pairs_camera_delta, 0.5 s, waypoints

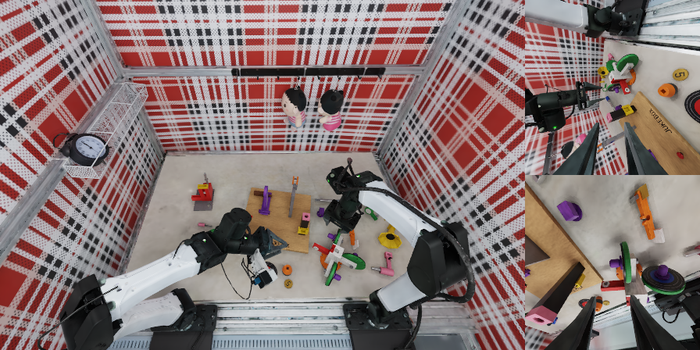R 254 183 812, -6 66 75, 78 50 -38, 47. L 53 220 698, 87 23 43, -46 67 58, 35. Camera 880, 0 -64 -77

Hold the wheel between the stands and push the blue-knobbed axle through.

R: position x=+15 y=-32 z=+43 rotation rx=-4.9 ry=+4.9 rz=+15.3 grip=+1 | L: position x=+0 y=+0 z=+0 rotation rx=+0.0 ry=+0.1 rz=+0.1 grip=-1
